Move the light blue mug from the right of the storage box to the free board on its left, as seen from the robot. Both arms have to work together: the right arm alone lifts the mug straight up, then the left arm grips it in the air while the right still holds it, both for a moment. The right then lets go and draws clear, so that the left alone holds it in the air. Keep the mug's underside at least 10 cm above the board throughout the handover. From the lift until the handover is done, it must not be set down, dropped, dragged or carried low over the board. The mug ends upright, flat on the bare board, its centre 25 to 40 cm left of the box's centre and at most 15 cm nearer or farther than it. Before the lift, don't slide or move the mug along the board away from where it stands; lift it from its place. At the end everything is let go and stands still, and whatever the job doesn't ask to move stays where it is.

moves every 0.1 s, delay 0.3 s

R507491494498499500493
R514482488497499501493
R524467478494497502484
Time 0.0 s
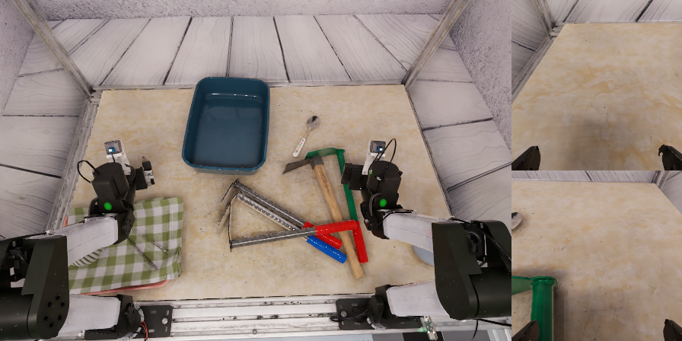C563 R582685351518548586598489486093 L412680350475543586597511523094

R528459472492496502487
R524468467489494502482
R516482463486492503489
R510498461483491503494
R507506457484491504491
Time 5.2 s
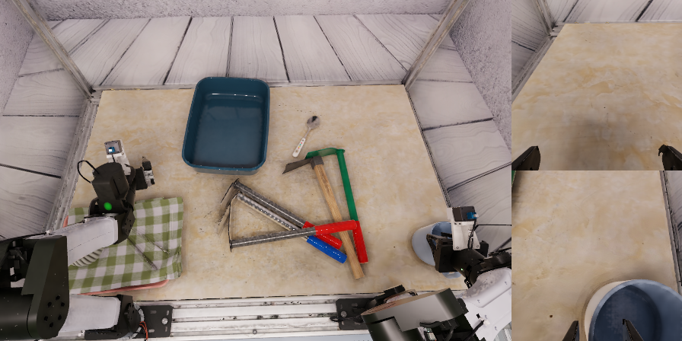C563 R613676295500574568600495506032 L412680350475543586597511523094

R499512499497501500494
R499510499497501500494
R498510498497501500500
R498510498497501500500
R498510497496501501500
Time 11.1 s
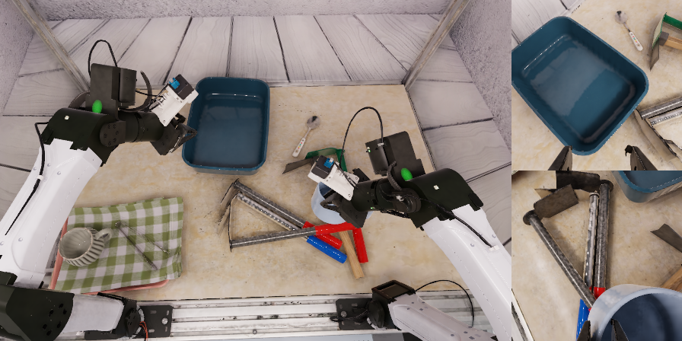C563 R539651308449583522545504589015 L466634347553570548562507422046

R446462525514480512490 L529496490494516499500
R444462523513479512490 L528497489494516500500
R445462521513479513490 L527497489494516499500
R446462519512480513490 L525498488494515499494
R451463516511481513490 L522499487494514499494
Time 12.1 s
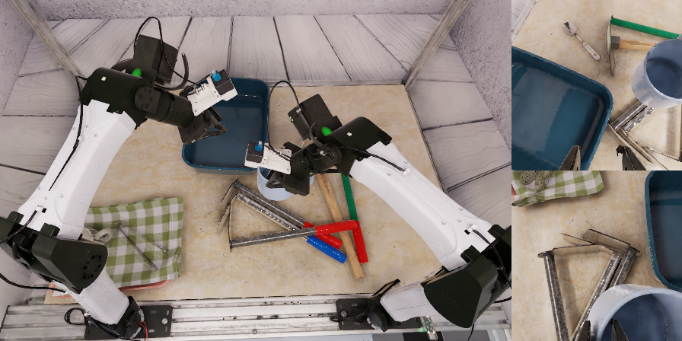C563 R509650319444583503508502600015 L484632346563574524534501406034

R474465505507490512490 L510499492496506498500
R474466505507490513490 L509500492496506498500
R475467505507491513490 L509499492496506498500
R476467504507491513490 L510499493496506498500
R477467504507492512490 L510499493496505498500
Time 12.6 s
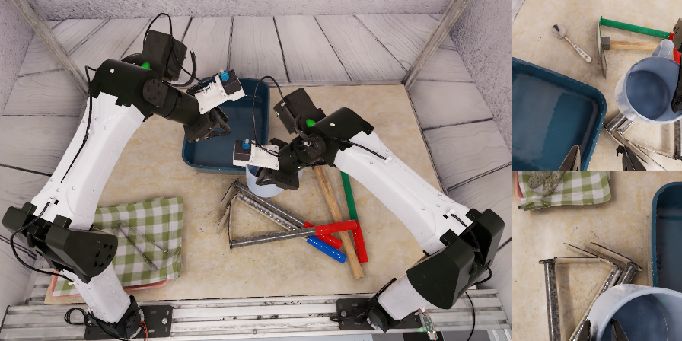C563 R504649321443582498500502600015 L486631345564575519529499404034

R479466504507493513490 L508500493496504498500
R482466503507494513490 L506500493497504498500
R483467503507494513490 L505499494497503498500
R484467503507494512490 L505499494497503498500
R484467503507495512490 L505499495498503498500
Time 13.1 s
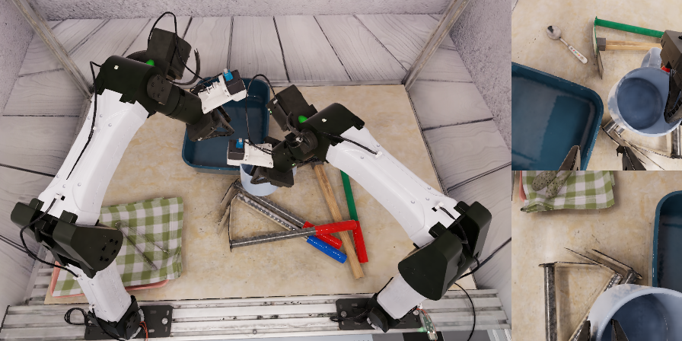C563 R501649321443582496496502600015 L488631344564575516526498404034

R485470503506495512490 L503500496
R488479501504496509490 L502500498
R493487500502498506490
R496492500502499503490
R499495501
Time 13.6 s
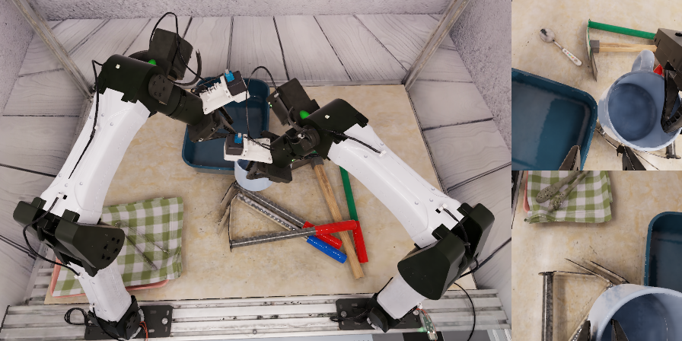C563 R498644322438578496492498600015 L489631343566574512523496403034

R500496501
R500496501
R501496501
R501497501
R501498500
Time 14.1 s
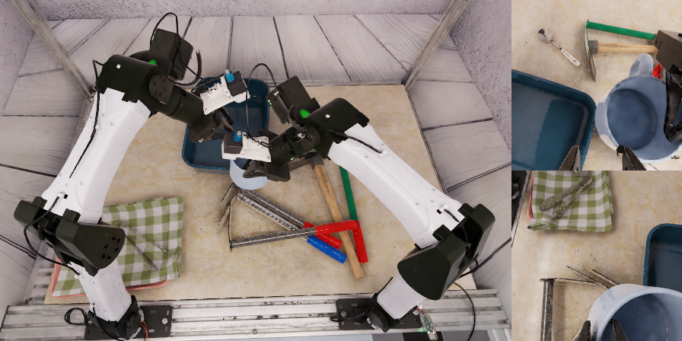C563 R497642322435576496490497600015 L489631343566574512523495403034

hold
hold
hold
hold
hold
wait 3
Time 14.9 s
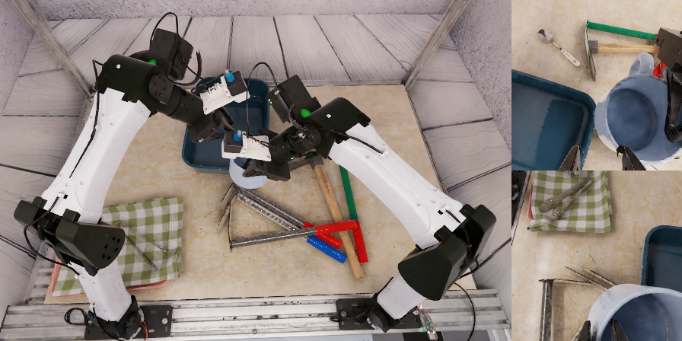C563 R497641322435576496490496599015 L489631343566574512523495403034

R501502501
R501502501 L511506500501499501500
R501502501 L519511499502499501500
R501502501 L519512499
L515513500502497501500
L510507504504496501500
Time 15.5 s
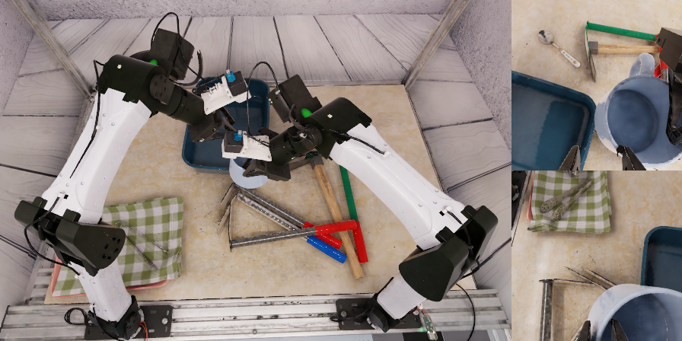C563 R497641322435576497490496599015 L491632343566574512522496403034

L508506504504496501500
L507501504505496500500
L505498502504497500500
L502499502503496500500
L499498502503496499500
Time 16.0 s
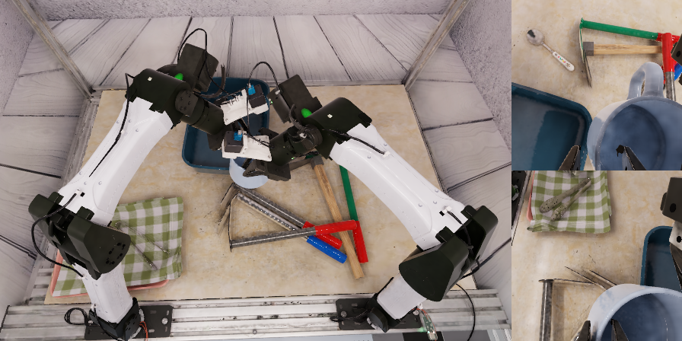C563 R497641322435576497491496599015 L498639342565575511521496402034

L499501501502497500500
L499500500503497500500
L499498500503498500500
L498497500503497500492
L496496500502497500492
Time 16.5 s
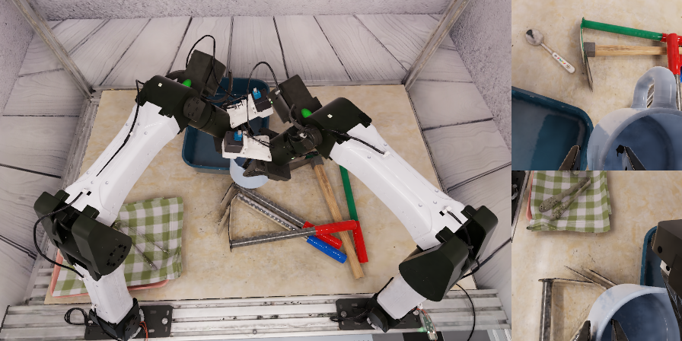C563 R497641322435576497491496599015 L501642343564576512522496402034

L495496500502497500500
L494496500502497500500
L494496499502497501500
L494496499501497501500
L494496499501498501474
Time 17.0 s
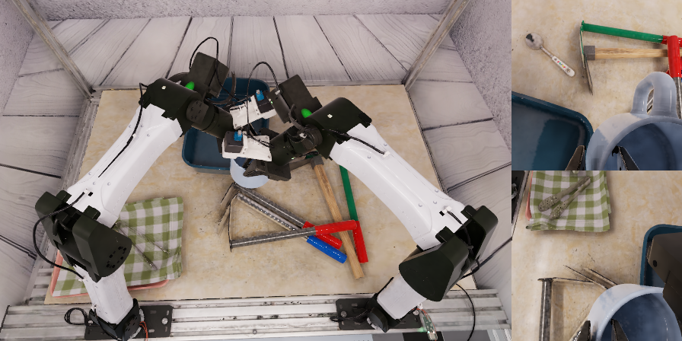C563 R497641322435576497491496599015 L502643343565575512521498402027

L496497500501498501474
L496499499501500501487
L498499500499499500487
L498499500499499500487
hold
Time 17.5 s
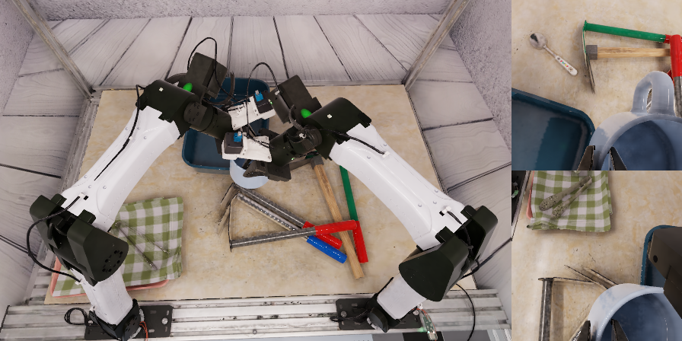C563 R497641322435576497490495599015 L501642343564575515522500403014

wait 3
R499500500499501501517
R499500500499501501517
R499500500499501500515
R504505497498500497500 L505496500501502497490
R506506495498500496500 L508494500502503496490
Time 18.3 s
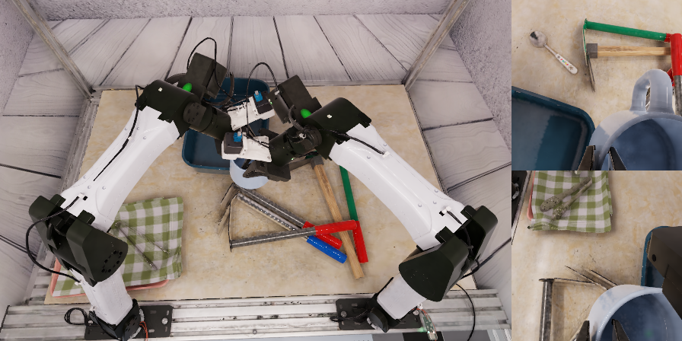C563 R496641322434575497490495599023 L500642342563576515524499403013

R506506495498500496500 L509494500502503496490
R504503496500500497500 L508494500502503496490
R502499497502500497500 L508494501502502496490
R506487498504500498500 L506495501502502497490
R511477498505500498500 L504496501502502498490
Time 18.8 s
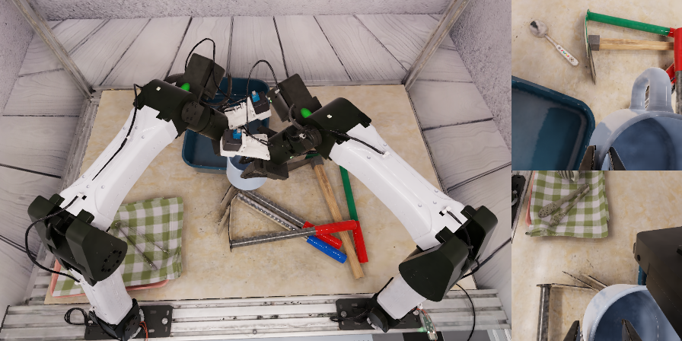C563 R496640322433574497491495599030 L499643342562577515526498403013

R524476498505500501500 L503497500
R537481497504500503500 L502498500
R546489496502500505500
R545497494500498506500
R537502492499496506500
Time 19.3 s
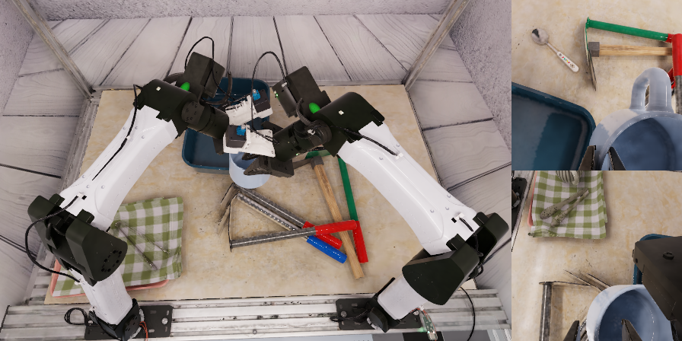C563 R499633322432573501492491599030 L500642343564576515524499403013

R529504491498495505500
R523503491498495505500
R517503491498495504500
R514503491498495504500
R511504492498495503500
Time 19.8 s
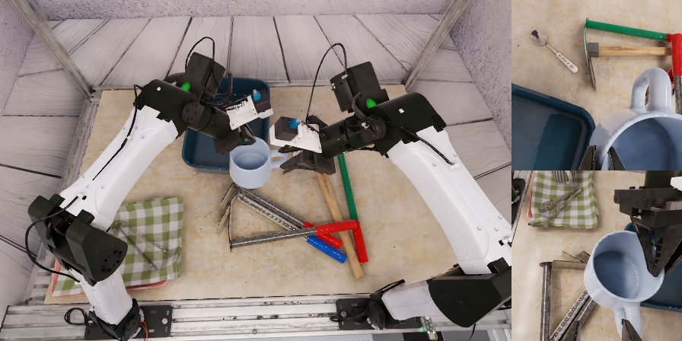C563 R517629323427568505496488599030 L500642343564575515524499403013

R510505493498496503500 L499502500
R509505493498497503500
R508505493497497502500
R508504493498497502500 L499502500
R508504494497497502500
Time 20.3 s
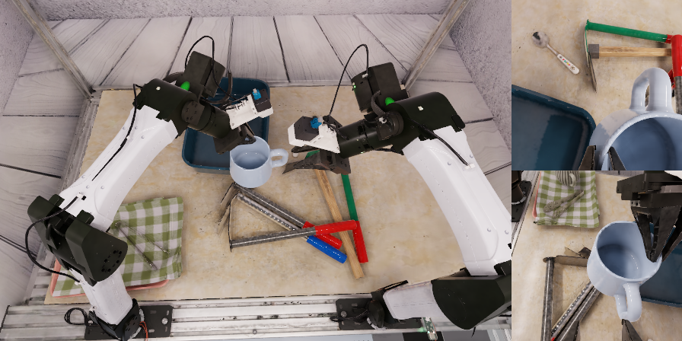C563 R523628322424565504495487599030 L500641343564575515524500403013

R505504494498498502500
R502504494497498502500
R500504494497498501500
R499505495497498501500
R500505496497498500500
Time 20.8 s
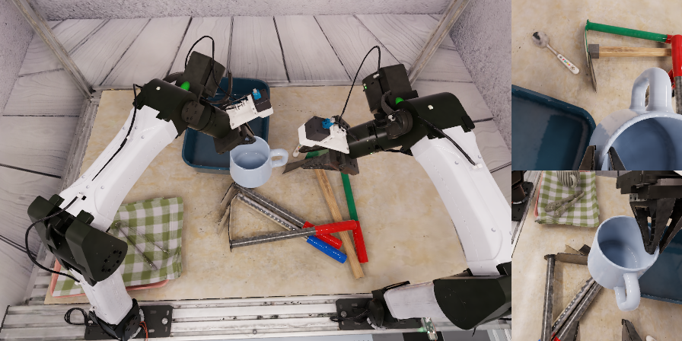C563 R527628322423563504494486599030 L500641343564575515524500403013

R500505496497498500500
R500505497
R500505499
R500505500
R500505501
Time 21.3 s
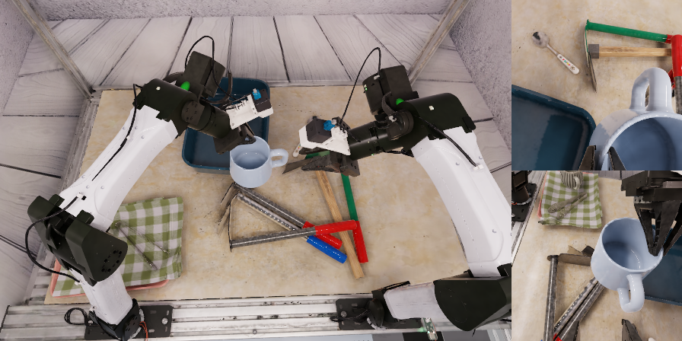C563 R527628321422563503493487599030 L500641343564575515524500403012

R499504502
R499503502
R500502502
hold
hold
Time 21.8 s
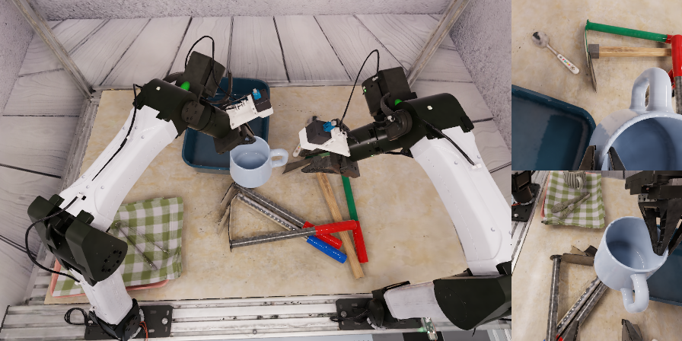C563 R527629321422563501492489599030 L500641343564575515524500403012

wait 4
L487501506499496500490
L474502512499492500490
L463502517500489499490
L456496521502486498490
L456486521504486497490
L470477514506490497490
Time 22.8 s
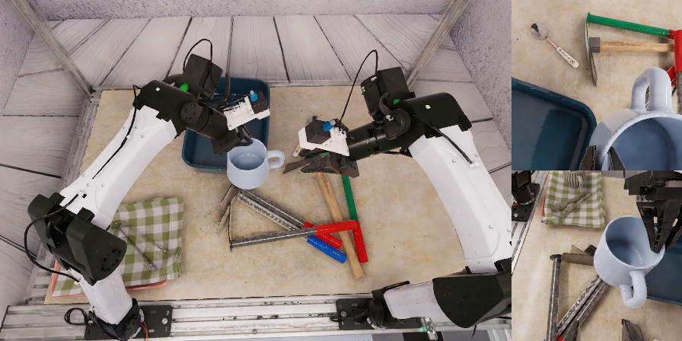C563 R527629321422563501492489599030 L497645344562577515527497404012

L472476513506490497490
L468481513505489498490
L461486515504487498490
L467486513503488498490
L466485514504488498490
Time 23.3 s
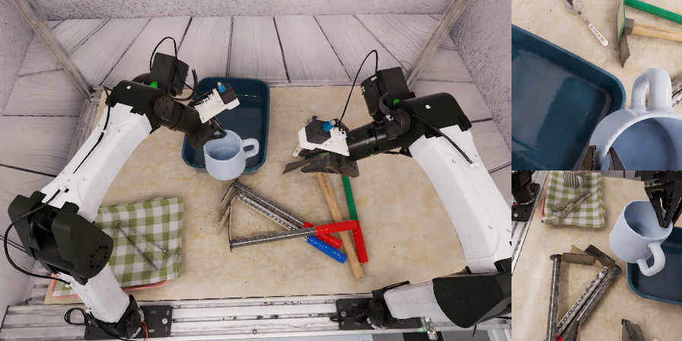C563 R527629321422563501492489599030 L482647351560577523541496409012

L467484515504488499490
L462485516504487499490
L468485513504489499490
L465486514504488499490
L465487515504487500490
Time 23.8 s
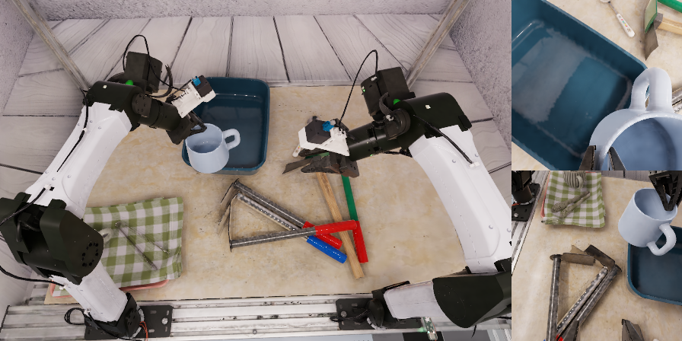C563 R527629321422563501492489599031 L468648357556577531553495415012

L460488517503486500490
L468488514503488500490
L466489516503488500490
L465490518503487500490
L460491522503486500490
